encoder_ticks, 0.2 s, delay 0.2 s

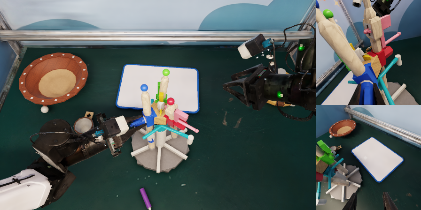R joints 3 77 67 -33 -38 -23, 361 -183 254, 55 64 -54, 72 -69 -9, 37. L joints -28 79 22 57 36 21, 278 50 205, 45 -89 0, -83 -42 -36, 20. Camera 4 10 703, 54 -1 -84, -1 -100 1
2082,2924,2815,1676,1614,1784,37,1732,2944,2300,2693,2453,2291,20

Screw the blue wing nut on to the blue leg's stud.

2082,2924,2815,1676,1614,1784,37,1732,2944,2300,2693,2453,2293,58
